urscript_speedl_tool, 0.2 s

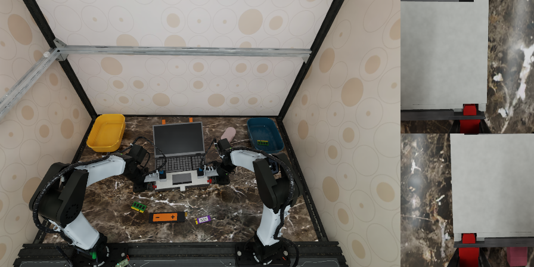R 80 852 427, -35 94 -2, -11 -2 99, 16. L -207 847 391, 35 94 2, 12 -3 -99, 16. Camera 875, 2 76 65, 100 -2 0

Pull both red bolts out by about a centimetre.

speedl(in_tool([-0.002, -0.040, -0.005, -0.07, -0.01, 0.19]), a=5) # right
rq_move(254) # right
speedl(in_tool([-0.032, -0.022, -0.011, -0.08, 0.00, 0.18]), a=5) # left
rq_move(254) # left
